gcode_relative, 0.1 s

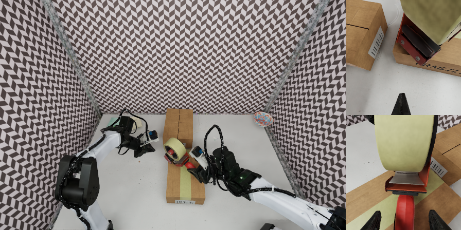R 269 -46 165, 49 67 -56, 81 -59 0, 59. L 363 150 135, 14 -69 -71, -98 -19 0, 0. Camera -91 28 856, 70 3 -72, 2 -100 -1

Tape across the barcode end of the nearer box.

T1 G91 G1 X2.1 Y0.4 Z-0.7 A0.1 B-0.4 C-0.6 S60.3
T2 G91 G1 X0.0 Y0.0 Z0.0 A0.0 B-0.1 C-0.1 S0.6
